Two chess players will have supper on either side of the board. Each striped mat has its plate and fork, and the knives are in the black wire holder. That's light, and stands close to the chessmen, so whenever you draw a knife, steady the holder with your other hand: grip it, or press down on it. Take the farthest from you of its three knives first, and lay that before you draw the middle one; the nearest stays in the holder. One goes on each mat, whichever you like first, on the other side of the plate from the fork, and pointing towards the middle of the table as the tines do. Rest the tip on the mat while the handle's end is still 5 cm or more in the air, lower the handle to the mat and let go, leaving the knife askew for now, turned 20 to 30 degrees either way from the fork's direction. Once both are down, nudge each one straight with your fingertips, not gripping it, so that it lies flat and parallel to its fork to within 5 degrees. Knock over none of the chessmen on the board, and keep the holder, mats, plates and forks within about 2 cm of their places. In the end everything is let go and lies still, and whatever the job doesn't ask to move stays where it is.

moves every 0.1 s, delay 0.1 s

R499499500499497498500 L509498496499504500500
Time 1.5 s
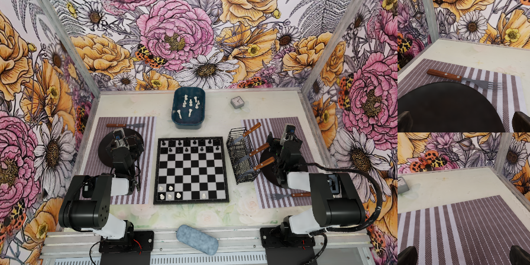C558 R591708378521529593598494480093 L416704371473522594596496529092

R499498500498494495500 L519497493499508501500
R497496500496490492500 L531494487498513502500
R497493500496487489500 L541491485498518502500
R496489501497486489500 L540492485497518503500
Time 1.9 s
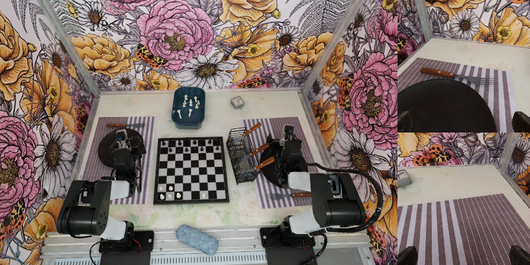C558 R591710377516532593598488487093 L423702368482522596598497520092

R494487503497485488495 L541495484496518503490
R492486504496484488495 L542500482494519504490
R493484505497485488500 L540502482494518504494
R493482505497484488494 L540502482494519505492
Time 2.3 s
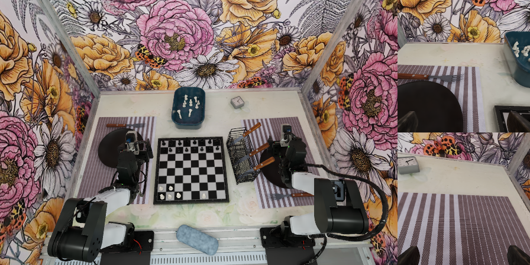C558 R589709377507537593598478502088 L436698364500523597600498501083

R493483504497484487494 L541503481494519505492
R493484503497484488500 L540503481495518505495
R493483503497484488494 L541501481495519504492
R493483502496483487494 L541500481495519504492
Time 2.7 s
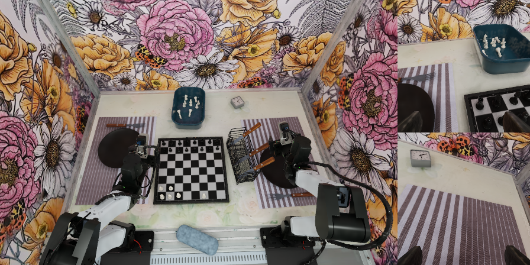C558 R588706377497541591593468517080 L449697360517527595598500482072

R493482502497484488500 L539498483496518504500
R492482502496484488494 L541494484497518504492
R491483501496483488494 L542490485498519503492
R492484500496484488500 L540487487499518503500
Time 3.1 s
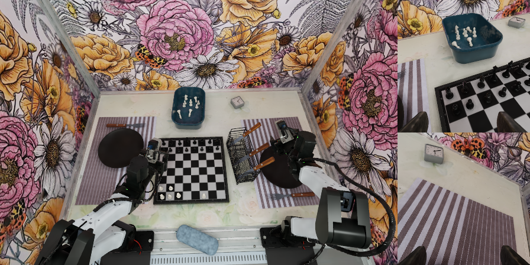C558 R586703378489546588586460532072 L462699354534534588593501464061

R492483499496484488494 L541486486499518503492
R492482498496484488494 L542487485499519503493
R492482498496484489500 L541487485499518502500
R492481498496484488493 L541487485499519502492
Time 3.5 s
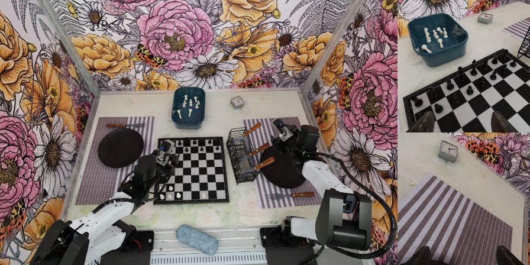C558 R584700378482552584575452546067 L475696349549537579585502447054

R492482497495483488494 L542489484499519502492
R492483496495484489500 L541490485499518503500
R491484496495484489494 L542490483498519503494
R491487495493484489494 L543489483498519503494
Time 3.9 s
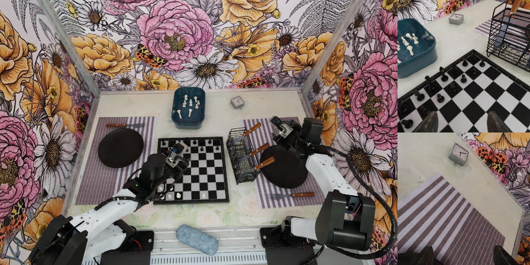C558 R581695378476557579562446557058 L488695345561540568574501432044

R491489495493485490500 L541489484499519502500
R489490495493484489493 L541490483499519502500
R488492494492483489493 L542491482499520502500
R488492494492484490500 L541489483499519502500
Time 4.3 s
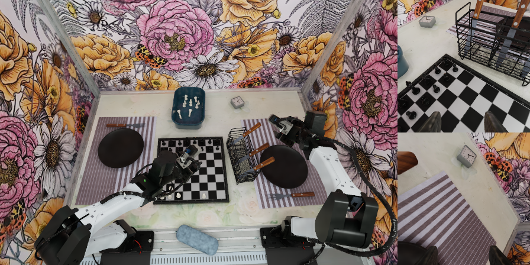C558 R580691378474563573547443567049 L501693340572544554560500420041

R486490494492483490494 L542488482499520501500
R485490493491483489494 L543488481499520501500
R486491493492484490500 L541490481498519501500
R486492493491484489500 L542490480498520501500
